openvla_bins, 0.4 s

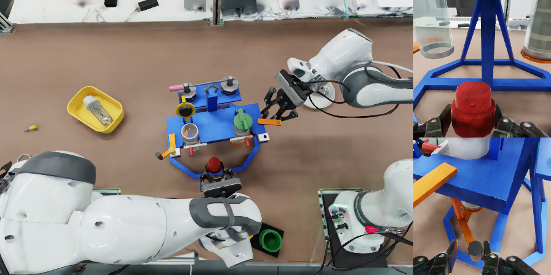R 220 -79 795, -54 55 63, -50 -82 29, 36. L 31 113 844, -19 -68 71, 98 -20 7, 54. Camera 934, -2 -33 -94

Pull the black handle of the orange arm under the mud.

128 128 128 128 128 128 109 141 100 139 149 127 129 44
